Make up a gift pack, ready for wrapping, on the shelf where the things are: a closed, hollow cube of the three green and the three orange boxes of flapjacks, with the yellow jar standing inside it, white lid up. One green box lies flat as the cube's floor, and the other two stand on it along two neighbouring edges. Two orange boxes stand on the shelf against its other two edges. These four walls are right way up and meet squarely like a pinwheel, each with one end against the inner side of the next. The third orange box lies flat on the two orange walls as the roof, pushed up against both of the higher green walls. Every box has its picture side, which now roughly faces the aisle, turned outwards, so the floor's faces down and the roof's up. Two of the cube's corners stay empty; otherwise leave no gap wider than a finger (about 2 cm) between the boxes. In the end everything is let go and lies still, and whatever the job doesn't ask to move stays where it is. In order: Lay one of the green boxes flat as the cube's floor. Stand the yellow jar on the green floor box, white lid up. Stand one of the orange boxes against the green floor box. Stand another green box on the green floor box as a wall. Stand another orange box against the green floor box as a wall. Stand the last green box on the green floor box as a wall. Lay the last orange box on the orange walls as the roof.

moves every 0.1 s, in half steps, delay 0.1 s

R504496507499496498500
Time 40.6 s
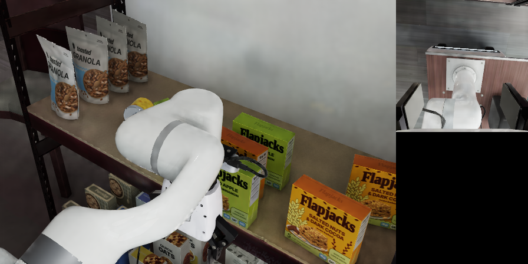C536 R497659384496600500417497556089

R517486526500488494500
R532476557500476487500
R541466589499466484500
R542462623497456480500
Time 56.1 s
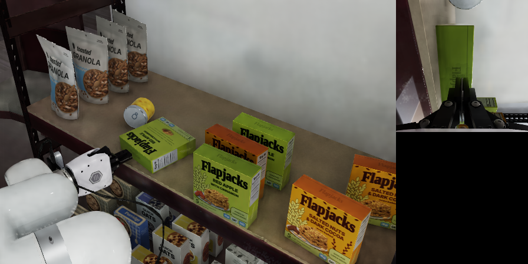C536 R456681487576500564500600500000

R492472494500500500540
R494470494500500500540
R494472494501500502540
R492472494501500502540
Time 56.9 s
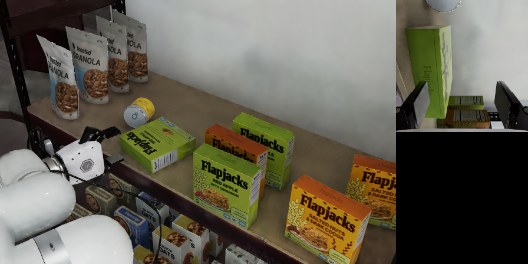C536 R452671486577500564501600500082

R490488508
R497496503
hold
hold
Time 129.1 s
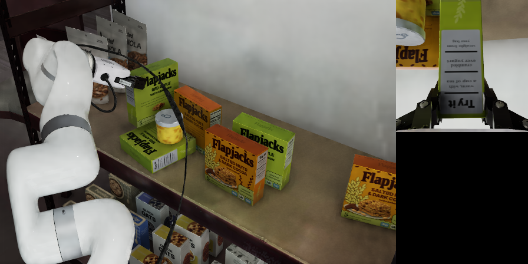C536 R464643515566550556565499424040

R517510494
R514514491
R509512490
R507508491
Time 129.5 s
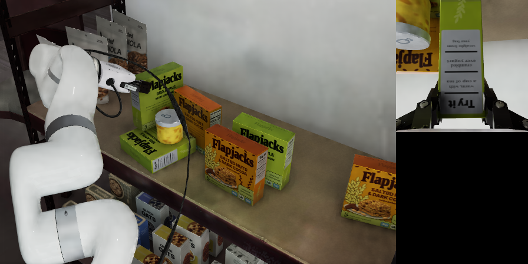C536 R467645514567549556564500423040

R504508494
R501508497
R500504500500500500525
R500500500500500500525
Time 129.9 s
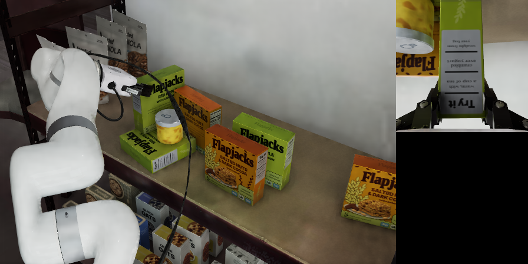C536 R467647513567549556564500423041

R500500500500500500522
R500500500500500500507
hold
hold
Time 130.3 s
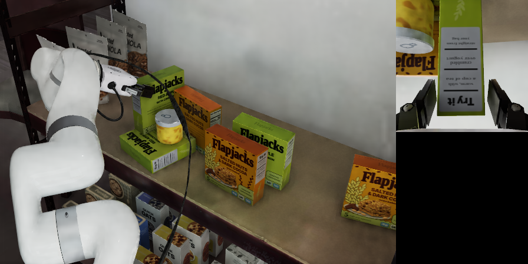C536 R467646513567549556564500423063

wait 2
R501490502
R503478501
R503472501
R501474502
R501474504
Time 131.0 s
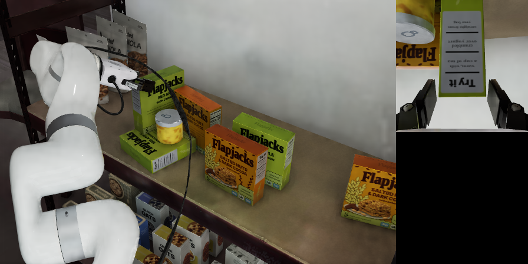C536 R468641513567549556564500423063

R499476504
R499476504500500500526
R499476504500500500526
R501474502500500500518
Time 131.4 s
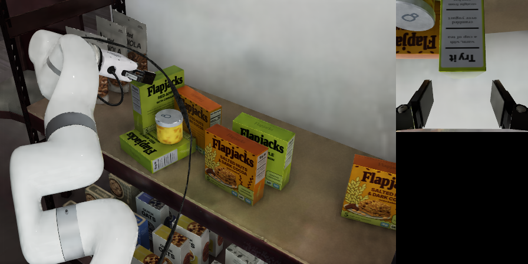C536 R468636514567549556564500423076

R499474503500500500505
R499476503
R497478503
R497488503
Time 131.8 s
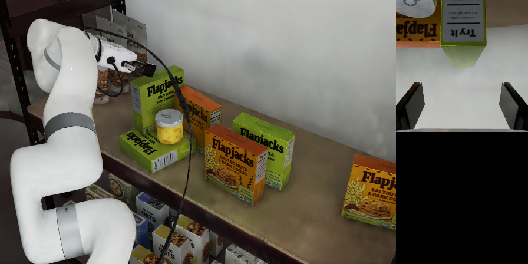C536 R469629514567549556564499423088

R498500505
R499506503
hold
hold
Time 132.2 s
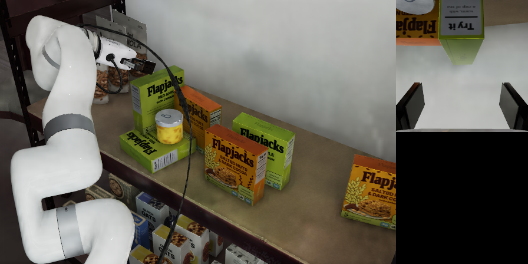C536 R468629514567549556564500423088

R523508486498508505500
R582522442494528515500
R642534383491554524500
R668534330491570529500
R652532308492572526500
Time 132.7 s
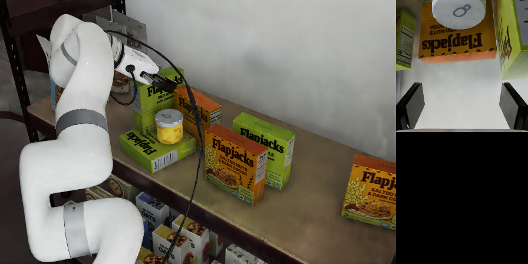C536 R493638493573563527532502405088

R615526319492562520500
R565512376493538511500
R525500449497514503500
R505500490
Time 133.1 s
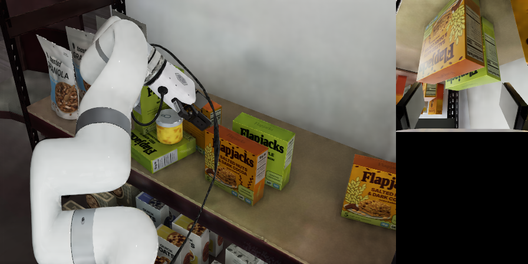C536 R509642467571571502503500400088

hold
hold
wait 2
R500510500
R500522500
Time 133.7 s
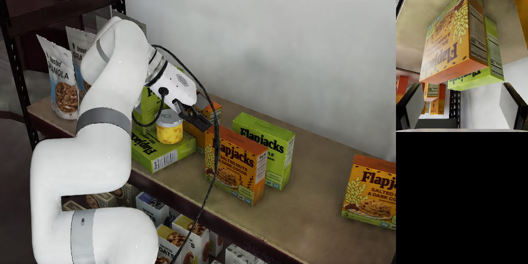C536 R509642467571571501502500400088

R499528498
R499528498
R501528497
R501528497
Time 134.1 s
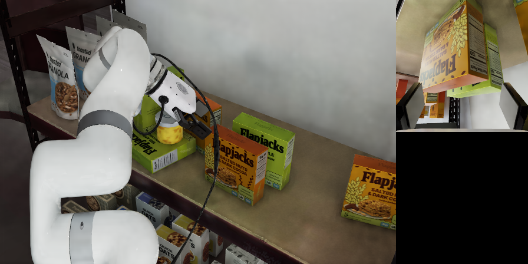C536 R509649467571571501502500400088

R501526497
R499528498
R499528498
R499528498
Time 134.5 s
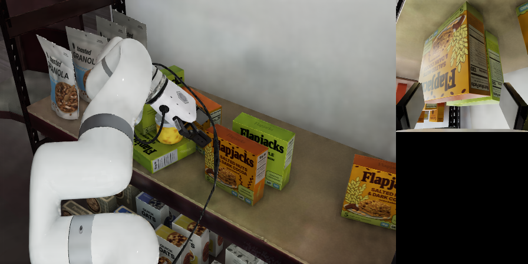C536 R509654467571571501502500400088

R501528497
R501528497
R501528497
R499528498
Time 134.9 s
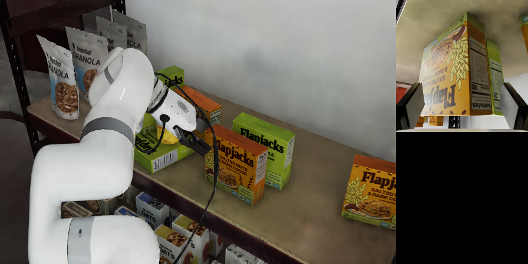C536 R509660467571571501502500400088

R499528498
R499528498
R501528497
R502528499
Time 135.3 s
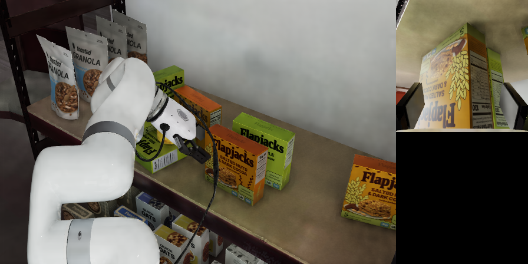C536 R509666467571571501502500400088

R502528499
R501528497
R504528499
R508526499
